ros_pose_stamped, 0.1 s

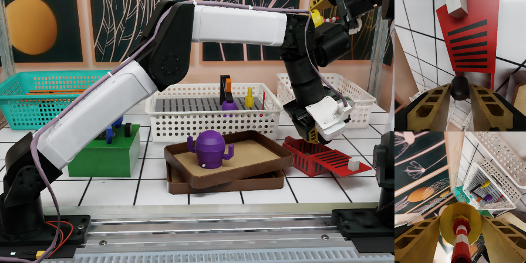R 479 -291 274, 43 77 -47, -60 -14 -79, 61. L 217 -243 77, 13 -39 -91, -17 90 -41, 27. Camera -572 51 403, 93 -4 -37, -4 -100 0
right_pose: {position: {x: 0.4795, y: -0.2905, z: 0.2737}, orientation: {x: -0.755, y: 0.404, z: -0.012, w: 0.516}}
right_gripper: {position: 0.0614}
left_pose: {position: {x: 0.2175, y: -0.2428, z: 0.0771}, orientation: {x: -0.095, y: 0.973, z: -0.204, w: 0.045}}
left_gripper: {position: 0.0272}

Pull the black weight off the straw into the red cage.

right_gripper: {position: 0.0489}
left_pose: {position: {x: 0.2223, y: -0.2459, z: 0.0715}, orientation: {x: -0.098, y: 0.970, z: -0.216, w: 0.051}}
left_gripper: {position: 0.0137}
